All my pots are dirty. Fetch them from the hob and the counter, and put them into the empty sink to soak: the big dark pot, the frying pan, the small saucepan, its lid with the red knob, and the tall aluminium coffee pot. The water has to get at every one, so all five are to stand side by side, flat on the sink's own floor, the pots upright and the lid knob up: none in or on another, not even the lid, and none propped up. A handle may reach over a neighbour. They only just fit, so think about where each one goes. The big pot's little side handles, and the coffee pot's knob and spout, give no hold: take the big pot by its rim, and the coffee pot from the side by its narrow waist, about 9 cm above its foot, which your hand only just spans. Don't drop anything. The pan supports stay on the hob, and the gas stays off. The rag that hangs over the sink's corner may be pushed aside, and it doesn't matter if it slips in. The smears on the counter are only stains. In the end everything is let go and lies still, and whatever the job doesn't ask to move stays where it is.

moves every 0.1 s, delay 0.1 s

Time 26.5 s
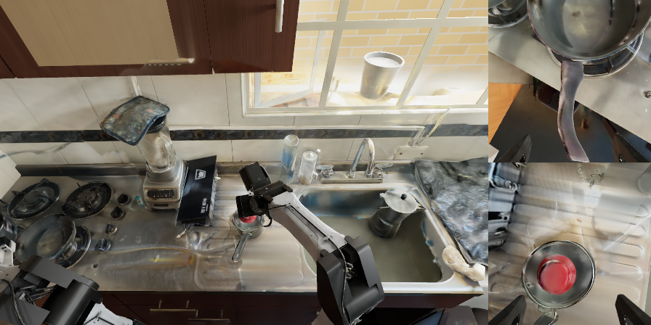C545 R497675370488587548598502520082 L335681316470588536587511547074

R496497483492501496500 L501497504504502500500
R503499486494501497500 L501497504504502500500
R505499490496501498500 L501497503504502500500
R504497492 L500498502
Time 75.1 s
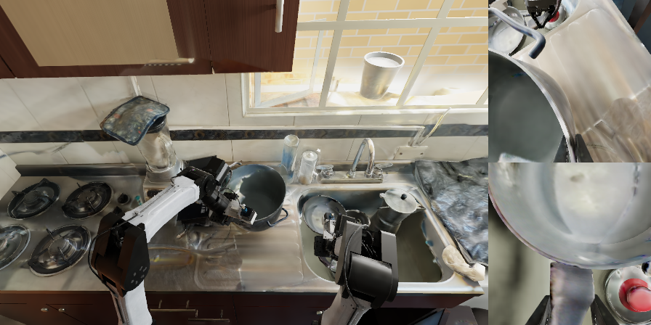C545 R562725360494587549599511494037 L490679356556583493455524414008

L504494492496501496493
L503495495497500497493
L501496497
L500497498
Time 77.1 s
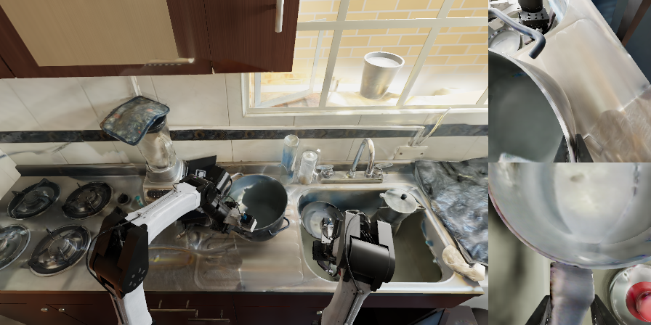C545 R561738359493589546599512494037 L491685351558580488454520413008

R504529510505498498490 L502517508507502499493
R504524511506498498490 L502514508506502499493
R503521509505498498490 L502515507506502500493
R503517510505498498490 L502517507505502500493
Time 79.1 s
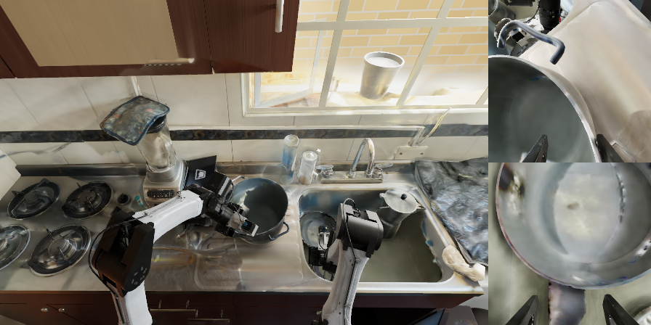C545 R564753366496583555600507496060 L494691357563578497453535419045

R493511483493500503500 L490507486491497506500
R495508486494500503500 L491507487491497505500
R496506489495500502500 L492506490493498505500
R498504493497500501500 L494505493495498504500
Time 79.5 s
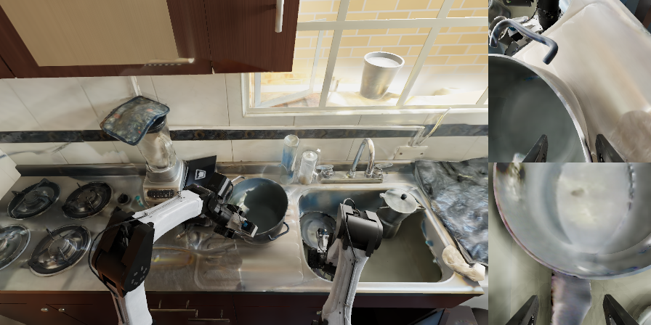C545 R563755362494586551600509496060 L493691354561579493453530417045

R499502496 L496504496497499503500
R499501498 L498503499
L499502500
hold
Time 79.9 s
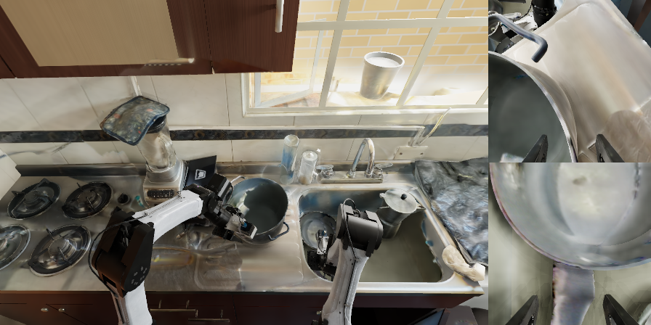C545 R562756361493587550599510496060 L491692353559580492453526416045

hold
hold
R500487501 L499489498
R501475501 L498478495
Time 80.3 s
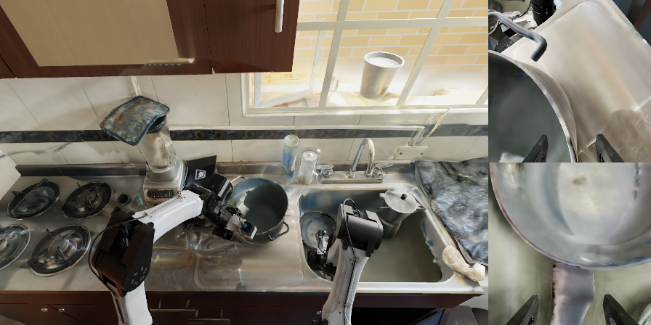C545 R562756361493587549599510496060 L491692353559580492453526416045

R503451502501498499500 L495455490
R506430507503496498500 L493436485
R511422506504485496500 L485425482500496500500
R513427497502475494500 L478426478497491501500
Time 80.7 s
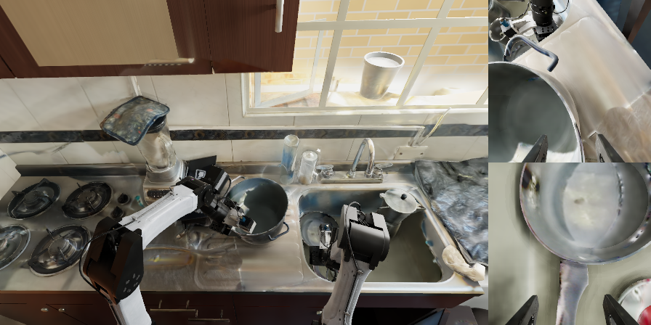C545 R564737363494585553600507500060 L491674351561579496454531417045

R505436487500466493500 L465442481492480503500
R492440483500459493500 L455457486489471504500
R467435480501455494500 L446475495487461504500
R448429480503453495500 L443484502487455503500
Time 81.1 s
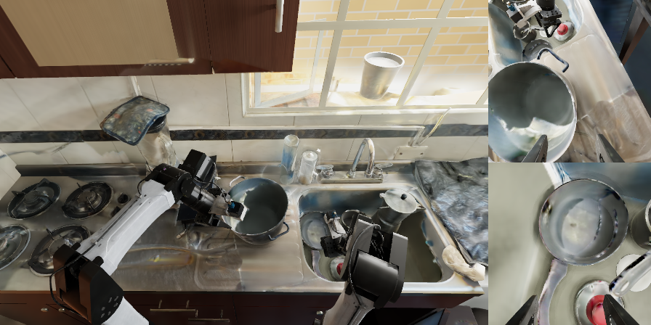C545 R568717361485584552595497531060 L480655347560580507474527407045

R433427478504455497500 L444492506487452502500
R426427478505458499500 L444500509486450501500
R423433477504461500500 L443503512487450499505
R423436477504463501500 L442503513488450498506
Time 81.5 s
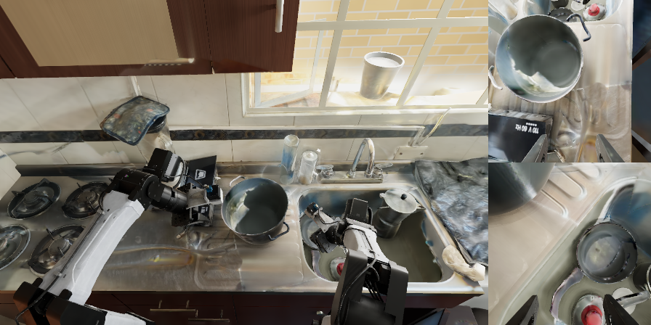C545 R547695358468582548572488569060 L463651349552582526520518404047

R419443479504463501496 L441501512490452498512
R417449481505464502500 L442499511492455498510
R419462483505467502500 L435499508493457498518
R425471485506470503500 L427499506494457498513
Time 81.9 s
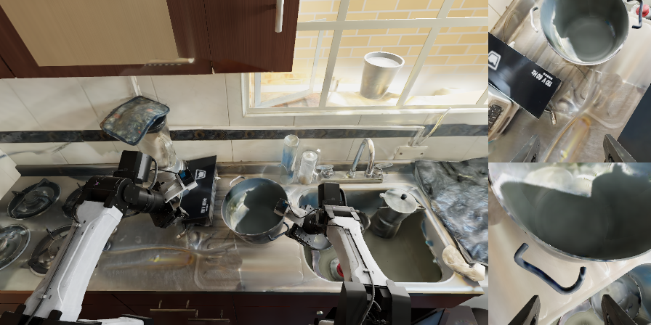C545 R521680354451580536539483591057 L444648352537583542563511423065

R437478489506475503500 L419497502495456497521
R446482494505479503500 L415495499495456497515
R460485498504485503500 L420494496496459496517
R469486500505489503500 L427494495498463496510
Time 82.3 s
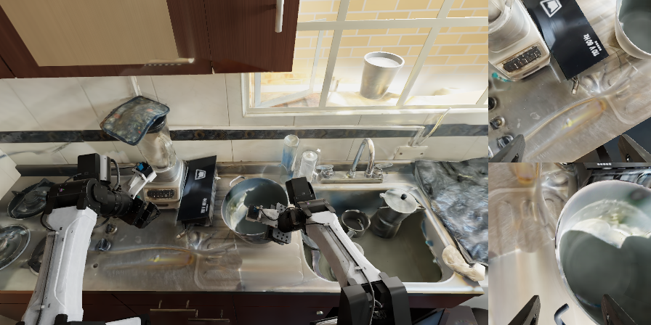C545 R502678351443579524515481597057 L417646352517584551592505461089

R481486501505494503500 L440498495498469496505
R488485503505496503500 L448501496498474496500
R493485505504498503500 L460501499499481497500
R494486505504499503500 L467500501500485498500
